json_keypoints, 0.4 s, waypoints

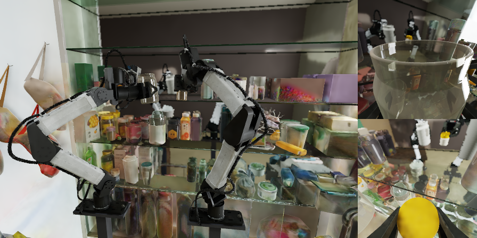R 248 -73 587, 89 31 -32, 31 -95 -7, 52. L 221 82 576, 88 -47 1, -46 -87 18, 82. Camera -650 -167 637, 97 12 -21, 12 -99 0
{"right": {"points": [140.1, -110.3, 625.6, 236.4, -38.3, 589.9, 258.6, -107.0, 584.9]}, "left": {"points": [114.7, 137.9, 575.0, 197.3, 37.5, 585.6, 244.4, 126.5, 567.3]}}

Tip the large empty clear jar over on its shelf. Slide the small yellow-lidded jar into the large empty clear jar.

{"right": {"points": [131.9, -123.9, 609.1, 213.7, -46.2, 559.5, 236.4, -97.2, 549.5]}, "left": {"points": [103.8, 126.3, 527.7, 167.0, 17.8, 538.0, 215.3, 70.4, 510.4]}}
